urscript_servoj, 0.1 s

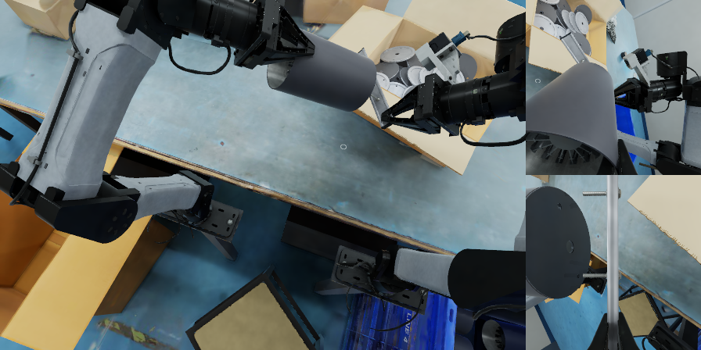R joints 4 78 89 -93 -42 -9, 216 -100 290, 6 68 -73, 31 -71 -64, 9. L joints -11 62 89 -68 49 -34, 201 62 397, 34 -83 -43, -20 -52 83, 5. Camera -127 4 703, 37 14 -92, 34 -94 -1
servoj([0.0760, 1.3598, 1.5554, -1.6148, -0.7386, -0.1643]) # right
rq_move(232) # right
servoj([-0.1835, 1.0825, 1.5477, -1.1865, 0.8619, -0.5984]) # left
rq_move(243) # left

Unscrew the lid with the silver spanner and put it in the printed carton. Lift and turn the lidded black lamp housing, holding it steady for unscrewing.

servoj([0.0787, 1.3570, 1.5414, -1.6303, -0.7667, -0.1672]) # right
rq_move(255) # right
servoj([-0.1503, 1.1120, 1.5691, -1.1995, 0.8620, -0.8434]) # left
rq_move(255) # left
